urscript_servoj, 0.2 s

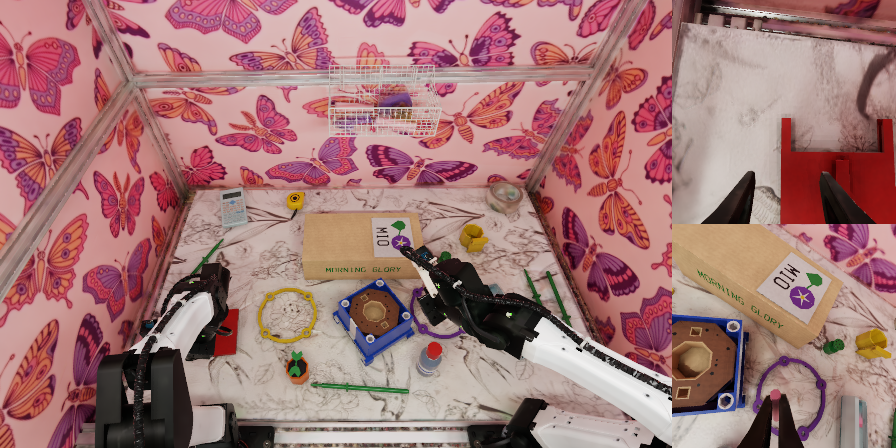R joints 44 63 50 -33 21 1, 267 -128 186, 71 19 -68, 46 -85 25, 6. L joints 5 77 42 -55 -31 -92, 188 403 62, -5 50 -86, 99 11 1, 48. Camera -128 62 880, 64 1 -77, 0 -100 -1
servoj([0.7634, 1.1071, 0.8697, -0.5709, 0.3712, 0.0184]) # right
rq_move(239) # right
servoj([0.0846, 1.3488, 0.7394, -0.9655, -0.5325, -1.6062]) # left
rq_move(124) # left

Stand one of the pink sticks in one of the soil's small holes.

servoj([0.8603, 1.1436, 0.7444, 0.0045, 0.3578, 0.0688]) # right
rq_move(255) # right
rq_move(126) # left
